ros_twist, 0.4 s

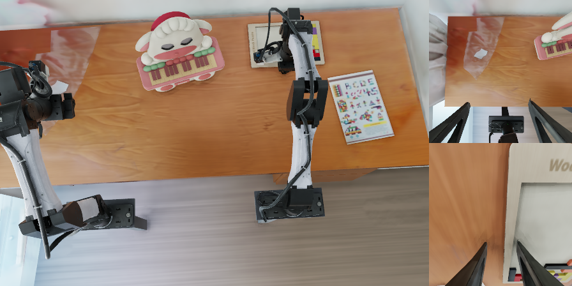R 496 -333 18, 2 1 -100, 100 0 2, 45. L 281 357 308, 46 -1 -89, 1 -100 1, 92. Camera -103 -53 1270, 25 -1 -97, -6 -100 0

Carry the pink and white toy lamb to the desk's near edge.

right_twist: {linear: {x: 0.001, y: 0.001, z: 0.019}, angular: {x: 0.00, y: -0.01, z: 0.00}}
right_gripper: {position: 0.045}
left_twist: {linear: {x: 0.000, y: 0.000, z: 0.000}, angular: {x: 0.00, y: 0.00, z: 0.00}}
left_gripper: {position: 0.092}
